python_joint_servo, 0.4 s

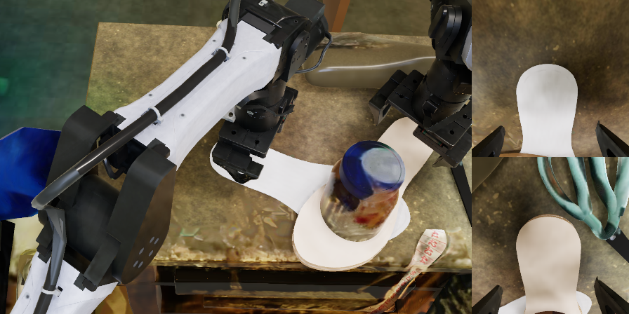R joints -7 126 100 -60 0 34, 438 -281 51, 8 -1 -100, -65 -76 -5, 92. L joints -35 150 141 -79 0 -101, 420 -62 41, 4 -3 -100, 92 -39 5, 92. Camera -1 4 723, 51 -5 -86, 0 -100 6
right.servo_j([-0.119, 2.191, 1.748, -1.050, 0.009, 0.596])
right.gripper.move(0.092)
left.servo_j([-0.606, 2.620, 2.464, -1.373, 0.009, -1.770])
left.gripper.move(0.092)

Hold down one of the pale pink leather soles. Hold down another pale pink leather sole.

right.servo_j([-0.118, 2.193, 1.755, -1.050, 0.009, 0.598])
left.servo_j([-0.608, 2.629, 2.481, -1.379, 0.011, -1.771])
